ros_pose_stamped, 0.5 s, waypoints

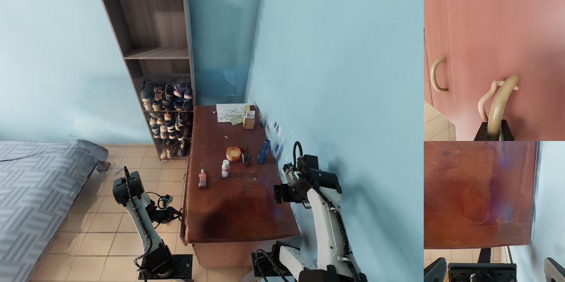R 196 -269 200, 25 0 -97, 0 -100 0, 92. L 256 228 -135, 23 -78 -58, 2 -59 81, 12. Camera -96 43 839, 70 -1 -72, -2 -100 0
right_pose: {position: {x: 0.1956, y: -0.2694, z: 0.2002}, orientation: {x: 0.992, y: -0.001, z: 0.127, w: 0.001}}
right_gripper: {position: 0.0925}
left_pose: {position: {x: 0.2557, y: 0.2275, z: -0.1355}, orientation: {x: 0.886, y: 0.061, z: 0.097, w: 0.449}}
left_gripper: {position: 0.0116}

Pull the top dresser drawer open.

right_pose: {position: {x: 0.1949, y: -0.2696, z: 0.2000}, orientation: {x: 0.992, y: -0.006, z: 0.127, w: 0.002}}
left_pose: {position: {x: 0.2577, y: 0.3275, z: -0.1355}, orientation: {x: 0.898, y: 0.069, z: 0.094, w: 0.424}}
left_gripper: {position: 0.0000}
